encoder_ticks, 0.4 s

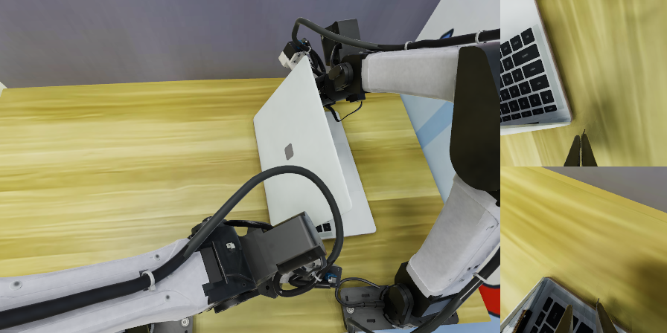R joints 10 113 70 -18 -26 -10, 429 -75 45, 34 52 -78, 51 -80 -31, 18. L joints -72 73 34 -27 -6 36, 98 -19 48, 22 -35 -91, -92 24 -31, 0. Camera 7 48 590, 44 -6 -90, -7 -100 3
2166,3339,2839,1844,1747,1937,18,1228,2884,2431,1738,1985,2459,0

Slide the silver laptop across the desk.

2224,3403,2867,1848,1716,1892,17,1228,2884,2431,1738,1985,2459,0
